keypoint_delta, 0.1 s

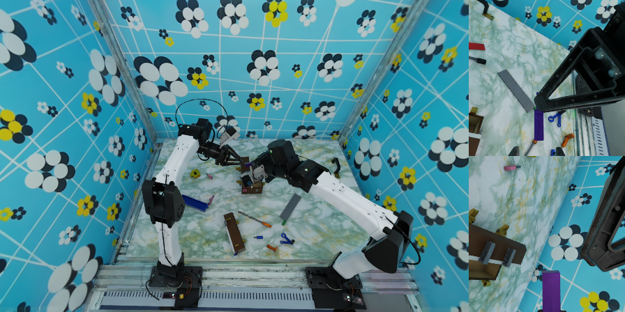R 72 594 459, -52 59 62, -38 -81 45, 10. L 13 586 470, 91 38 -15, 7 -50 -86, 25. Camera 883, -1 77 64, 100 1 0

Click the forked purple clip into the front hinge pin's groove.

R501496498497486509505503499 L500500500500502504500498496
